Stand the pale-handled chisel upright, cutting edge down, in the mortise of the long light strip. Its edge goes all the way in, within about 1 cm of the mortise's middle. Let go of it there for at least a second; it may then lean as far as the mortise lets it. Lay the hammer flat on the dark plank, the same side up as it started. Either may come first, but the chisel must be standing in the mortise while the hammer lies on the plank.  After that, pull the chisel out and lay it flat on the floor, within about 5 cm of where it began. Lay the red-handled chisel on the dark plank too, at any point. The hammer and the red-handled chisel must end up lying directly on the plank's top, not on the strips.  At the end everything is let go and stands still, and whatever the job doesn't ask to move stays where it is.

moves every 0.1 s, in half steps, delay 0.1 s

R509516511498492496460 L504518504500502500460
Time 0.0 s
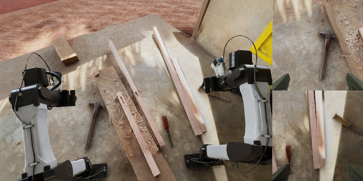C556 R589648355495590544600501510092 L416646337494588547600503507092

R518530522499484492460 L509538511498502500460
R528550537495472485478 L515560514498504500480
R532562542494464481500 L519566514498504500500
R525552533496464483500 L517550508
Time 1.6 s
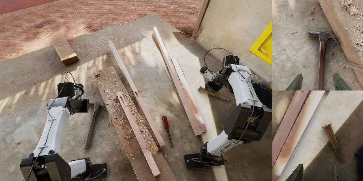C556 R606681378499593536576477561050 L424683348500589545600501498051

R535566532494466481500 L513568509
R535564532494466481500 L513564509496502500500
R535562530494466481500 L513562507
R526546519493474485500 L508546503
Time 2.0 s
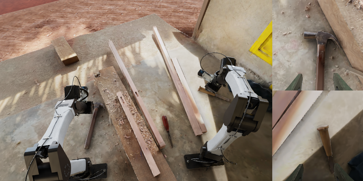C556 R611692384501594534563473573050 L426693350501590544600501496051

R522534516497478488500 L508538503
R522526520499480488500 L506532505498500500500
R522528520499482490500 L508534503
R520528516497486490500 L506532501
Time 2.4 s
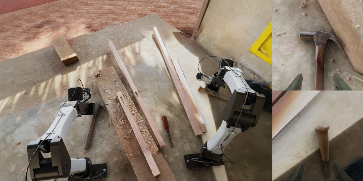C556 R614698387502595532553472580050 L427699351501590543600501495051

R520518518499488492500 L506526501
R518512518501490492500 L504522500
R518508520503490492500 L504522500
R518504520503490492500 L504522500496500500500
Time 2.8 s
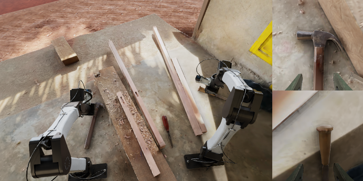C556 R615703388503595530548472583050 L427702352502590543600501495051

R518504520503492492500 L504522500
R518504520503492494500 L504518502
R516498520505494494500 L504512500
R514492518505496494500 L504510498
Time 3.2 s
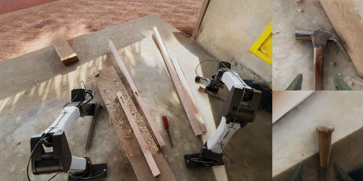C556 R616706388503596529545472585050 L428705352502591542600501494051

R512486517507498495500 L504508498
R512486517504498496500 L502506498
R512488515504498496500 L502506498
R510486515504498496500 L502506498
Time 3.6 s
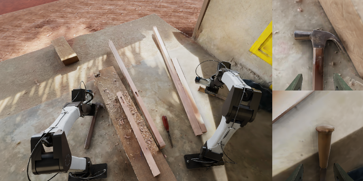C556 R617706389504595530544472585050 L428705352502591542600501494051

R509492511 L502506498
R505494507 L500504498
R504498502
hold
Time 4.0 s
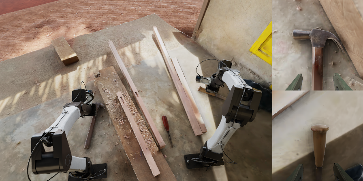C556 R618704390505595531543470585050 L428706352502591541600500494051

hold
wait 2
R501526510 L501526514
R500548518 L502548524
R500560520 L502560520496502500500
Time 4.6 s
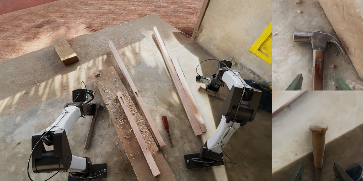C556 R618706392505595532542469585050 L428707354502590543600501495051

R497546508 L503542506
R494538503 L501528508
R494534503 L503522514
R492538501 L503526512
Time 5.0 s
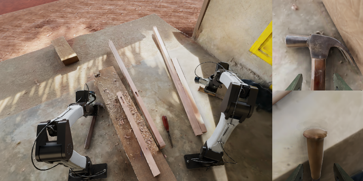C556 R619712395505594533542468585050 L428715357502591542600501494051

R492540497 L501526508
R490536495 L501520506
R490532495 L501518506
R490532495 L501516506
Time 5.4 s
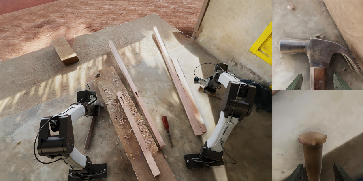C556 R620716397506594533542468585050 L429719359502591541600501494051

R490532495 L501516506500502500500
R490532495 L499516506
R491524493 L500510502
R489518491 L500506500
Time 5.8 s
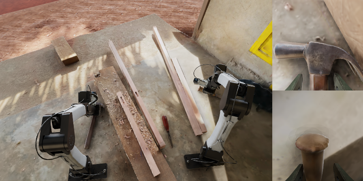C556 R620719397506594533542468585050 L429721360502591542600501494051

R489514491
R489514491
R489514491498502502494 L500500500500502500494
R489514491498502502494 L500500500500502500494
R489514489498502502489 L500500500500502500489
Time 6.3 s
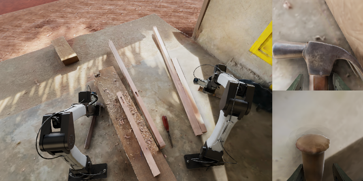C556 R620719398506594533542468585046 L429722360502591541600501494047

R489510491498502502489 L500500500500502500489
R492504495498500502489 L500500500500502500489
R496500500500500500489 L500500500500502500489
R498498500500500500489 L500500500500500500489
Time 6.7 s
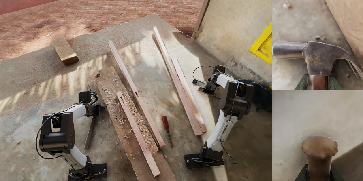C556 R619721396505595532543469585032 L429722360502591541600501493031

R498498500500500500489 L500500500500500500489
R498498500500500500494 L500500502500500500489
R498498500500500500494 L500500500500500500494
R498498500500500500494 L500500500500500500494
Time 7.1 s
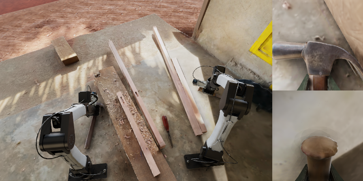C556 R619721396505595532543469585031 L429722360502591541600501493027

R498498500500500500504 L500500500500500500494
L500500500500500500504
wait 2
R498470500500500500490 L498484500500500500490
R498440500 L498470500
R484396516508500505490 L496444500
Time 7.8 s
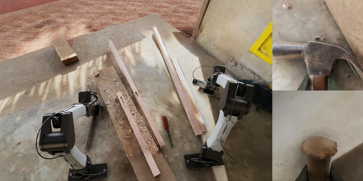C556 R619721395505595529544472585031 L429722360502591541600501493027

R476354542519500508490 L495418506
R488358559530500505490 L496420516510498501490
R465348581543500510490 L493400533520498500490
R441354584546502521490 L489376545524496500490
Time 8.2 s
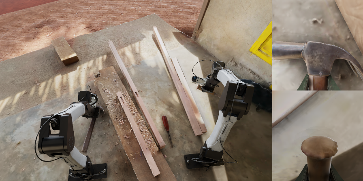C556 R614712396500596527545476586027 L429721353502595530600500492027

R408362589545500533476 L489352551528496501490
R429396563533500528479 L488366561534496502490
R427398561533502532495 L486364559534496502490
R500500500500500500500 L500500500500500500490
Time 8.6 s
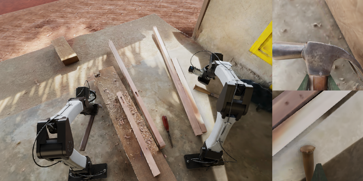C556 R603700406490591540549469582000 L429711354502595530600500492027

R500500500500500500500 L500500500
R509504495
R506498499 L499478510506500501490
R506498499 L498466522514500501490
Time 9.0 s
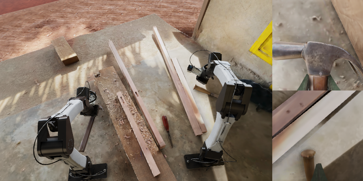C556 R601699407489590541550469581000 L429714351503597524600499492027

R506498499 L498466522514500501490
R511500493498498498540 L496444520514500501490
R513502489498500496540 L494422517514500501490
R515502488497500494534 L490392517516500502490
R520500486499500492511 L487364531524498502490
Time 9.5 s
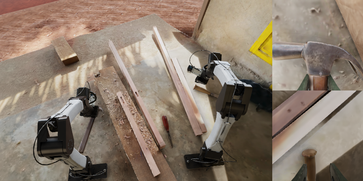C556 R601700406489591540550470581041 L429713348503598519600498492027

R519494490501498492505 L484360541530498503490
R519494490501498492500 L484360541530496503490
R521486492503498492500 L485364533524494502490
R519486492503500494500 L487376529522494502490
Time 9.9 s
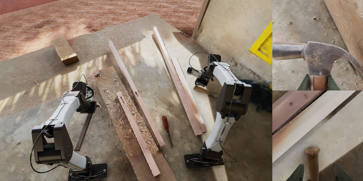C556 R602702404492592537549471582049 L429700349503598521600499491027

R519484492503500492500 L497374544526488503490
R519480490503498492500 L506372555528482503490
R519478492503498492500 L510382555528480501490
R519478490505498492500 L525402567528476501490
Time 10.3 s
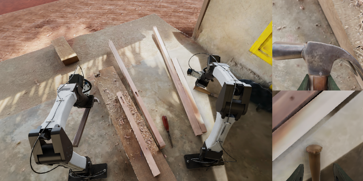C556 R602704402493593535549472583049 L429686353501597525600500495027

R521476490505500492500 L535424572524472500490
R521476490505500492500 L535440568518472502490
R523472494507500491500 L535446572520466500490
R525472493505500490500 L532444578522462502490
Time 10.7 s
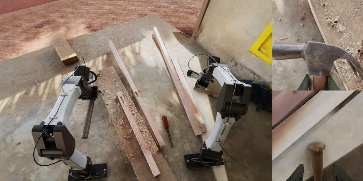C556 R603705400495594533548473584049 L435680362498595531600501504027

R525470495507498493500 L526444575524464502490
R525472493507498493500 L528448579524464502490
R525472491505500492500 L528454581524462502490
R525472493505500490500 L524458579524464502490
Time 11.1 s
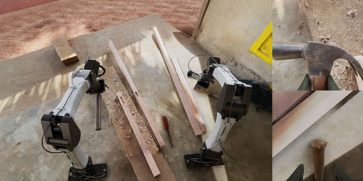C556 R604706399497595532547473584049 L442679373493594534599501517027

R527472491505500490500 L522474575524466502490
R528474487505500490500 L521488573526466505490
R525474491505500492500 L512482564524472504490
R525474493505500492500 L507488553522476504490
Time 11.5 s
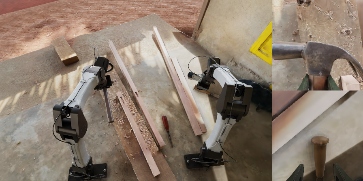C556 R606706397500595530547473584049 L448684382488592536596502529027

R525474493507500493500 L499488544522482502490
R525474491505500492500 L495486544524484504490
R525472495507500493500 L493484527517488506490
R522470498507500493500 L492496515512490505490
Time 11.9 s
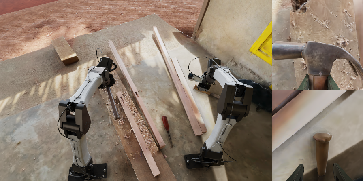C556 R607707396502596529546473585049 L450687388486590540594499534027

R523472496507500493500 L493502511510490505490
R522472498507500495500 L493500513510492505490
R520472498507500495500 L493496513510492505490
R520472498509498495500 L493492513510494505490
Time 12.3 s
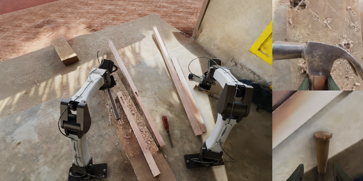C556 R607707395503596529546473585049 L450692389485590540593499536027

R520472498507500495500 L493490513512494505490
R520472498507500495500 L493490513512494505490
R520470500509500495500 L493488513510494505490
R520470502509500495500 L493482511509494507490
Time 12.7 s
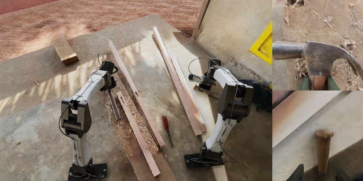C556 R608708394504596528546474585049 L450695389485590540593499536027

R520470502509500495500 L493476511512494505490
R518470504509500495500 L493472511512494505490
R518470504509500495500 L491470511512494505490
R514474503508500497500 L491468513512494505490
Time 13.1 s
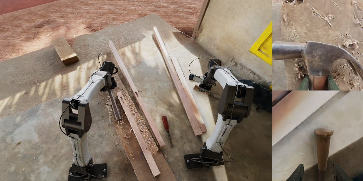C556 R609706394505596529546472585049 L450696389485591540593500536027

R510486503 L493470511512494505490
R504496500 L495472512510496503490
L497474508508496501490
L499476506506498499490
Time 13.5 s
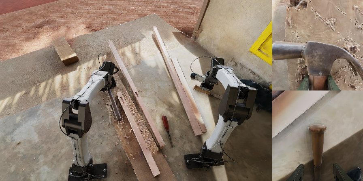C556 R610703395506595532545469584049 L449695390482589541593502538027

L501476506506500499490
L501476506
L501478506
L501478506
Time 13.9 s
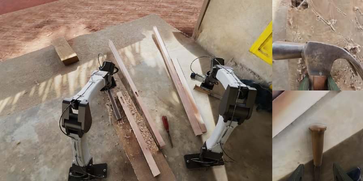C556 R610703395506595532545469584049 L449695390481589541592502539027

L502482504
L502486502
L500490500
L500492498
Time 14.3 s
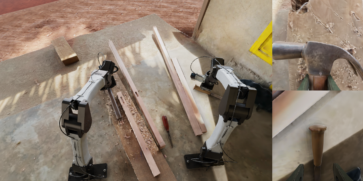C556 R610703395506595532545469584049 L449693391482588543592500539027

L500496498
hold
hold
hold
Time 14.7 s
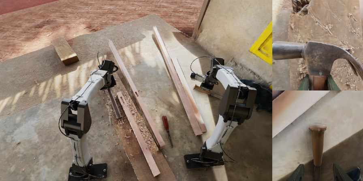C556 R610703395506595532545469584049 L449692391482588544592500539027

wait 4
R499526506498500500495 L500512496496500500490
R501550514498500500495 L503522494494500499490
R501548512 L503522494
R497564506492500501500 L501528492492500501490
R497564508494500501500 L501534492490500501490
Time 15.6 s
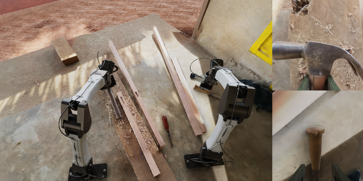C556 R611707397506594534545467583045 L449692391482588544592500539027

R499564510 L503538490490500501490
R498552504494500501500 L503538490490500501490
R496546502494500501500 L503540490490500501490
R497540506 L503544490488500501490
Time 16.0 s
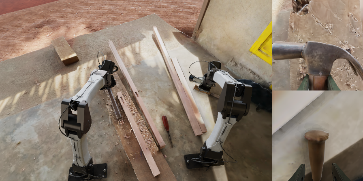C556 R611713398506594533545468583045 L449692391482588543592500538027

R497542506 L503546490488500501490
R496544504494500501500 L503548490488500501490
R496540504 L503550488486500501490
R496538504 L503552488486500501490
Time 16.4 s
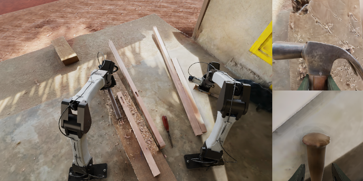C556 R611716399506594533545468583045 L449692391482588543592500538027

R498538504 L503554488486500501490
R498536502 L503554488486500501490
R496532500 L503554488486500501490
R496526498 L503554488486500501490
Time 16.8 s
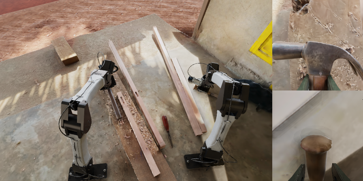C556 R612718400506594533545468583045 L449692391482588543592500538027

R496524498 L503554488486500501490
R496524498 L503554488486500501490
R496522498 L503552488486500501490
R496520498 L501546488488500501490
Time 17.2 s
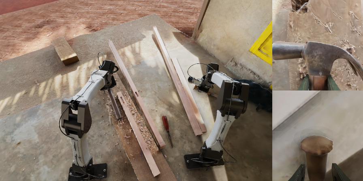C556 R612720400506594532545468584045 L450694391482589542592501538027

R498512500 L501532490492500499490
L499512494
L498504500
L498504500
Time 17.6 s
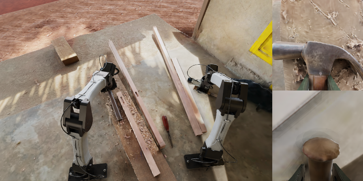C556 R612722400506595531545470584045 L450698389482591538593502538027

L498504500
L498504500
L498504500
L498504498
L498504498
L498504498
L498504498
L498504498
L498504498
R500500500500500500494 L498504498498498500523
R500500500500500500494 L498504498498498500523
R500498500500500500489 L500502496498500500514
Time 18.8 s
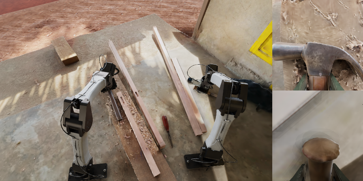C556 R611722400506595531545470584040 L450698390482590539592502538042

R500498500500500500489 L500502496
R500496500500500500489 L500504496
R500496500500500500489
R500496500500500500494
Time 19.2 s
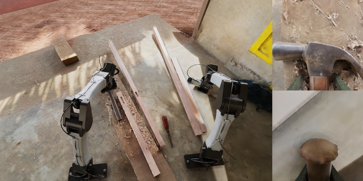C556 R611722400506595531545470584031 L450699390482590539592502539049

R500496500500500500494
R500496500500500500494 L502474496
R500496500500500500504 L505448494
L504416496
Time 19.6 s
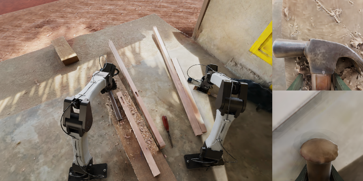C556 R611722400506595531545470584031 L449699387481591536592504538049

L506392503510504497500
L506384499512506497500
L502386480515512495500
R500496502 L500390466517518496500
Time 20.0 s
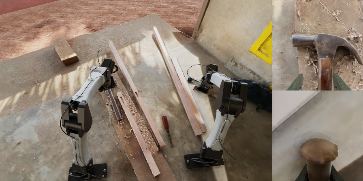C556 R611722400506595531545470584031 L449689385480592533592506538049

R502496502 L495402449513522495500
R500496502 L491422433506524497500
R500496502 L491442429504528498500
R502496502 L489454431502528498500
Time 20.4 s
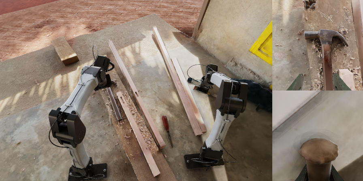C556 R611722400506595531545470584031 L448674376484590541595503530049

R502496502 L489464451502522498500
R502496502 L488468459502518498500
R500496502 L490474463500516498500
R502496504 L490476463500516498500
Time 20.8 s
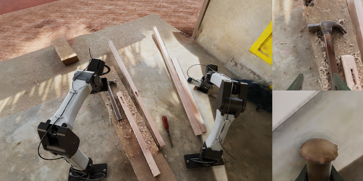C556 R611722400506595531546470584031 L446669368488589543598503521049

R500496502 L491474469502514498500
R502498502 L491476473502512498500
R502498502 L492480477502510498500
L494484479500508498500
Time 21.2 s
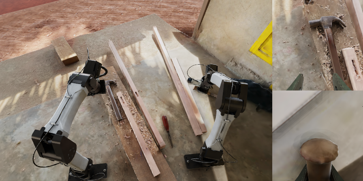C556 R611722399506595530546470584031 L445666363490589545599503515049

L494484479500508498500
L494484481500508496500
L494484481502508496500
L495486487502506496500
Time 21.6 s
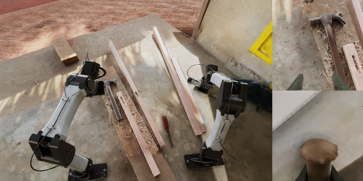C556 R611722399506595530546470584031 L444664361491589545599503513049

L497490492500506496500
L496492496
L498494496
L498492496
